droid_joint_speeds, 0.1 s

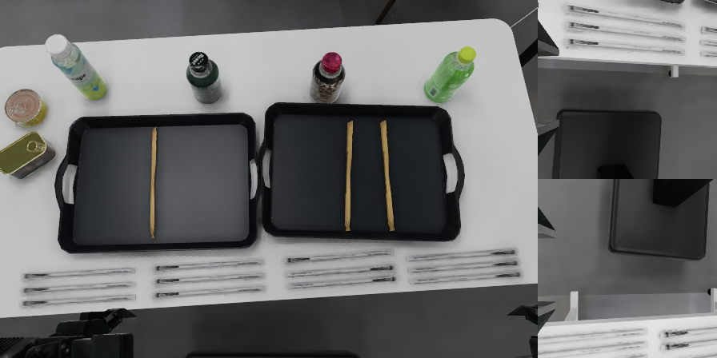R joints -49 -97 92 -110 -10 -3 44, 236 -414 104, -2 31 -95, 100 8 0, 60. L joints -60 87 -103 -135 23 31 -27, 229 243 105, 4 -41 -91, -100 -7 -1, 60. Camera 300 3 869, 26 1 -96, 0 -100 -1

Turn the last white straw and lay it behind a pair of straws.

[0.00, 0.00, 0.00, 0.00, 0.00, 0.00, 0.00, 0.44, 0.02, 0.13, -0.02, 0.05, -0.08, -0.16, -0.06, 0.43]
